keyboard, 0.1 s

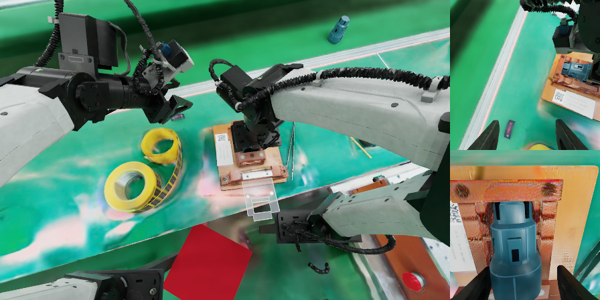R 80 501 221, 6 99 9, 99 -7 13, 65. L -96 377 287, 61 64 46, 51 12 -85, 57. Camera 559, 1 93 38, 100 -1 0

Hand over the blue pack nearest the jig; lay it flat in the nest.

R> d1 r12 z2
